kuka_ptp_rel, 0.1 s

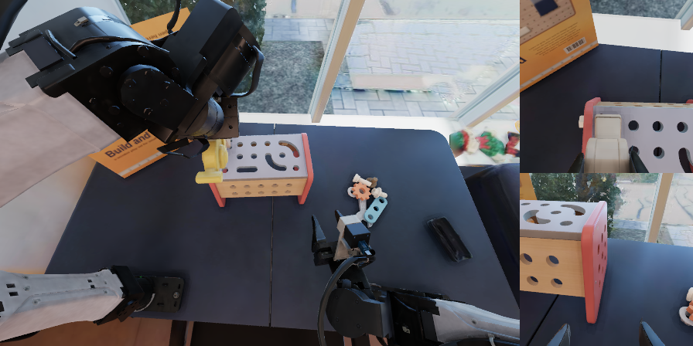R joints 84 69 8 26 70 33, 178 -120 118, 96 19 -20, 20 -98 0, 49. L joints -42 92 93 -66 -26 -40, 324 124 260, 59 8 -81, 10 -99 -3, 30. Camera 72 17 559, 44 4 -90, 5 -100 -2

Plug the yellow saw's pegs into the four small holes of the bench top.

R: GRIP(50.0)
L: PTP_REL {A1 0.00, A2 -0.08, A3 -0.54, A4 0.46, A5 0.00, A6 0.00}
L: GRIP(0.2)
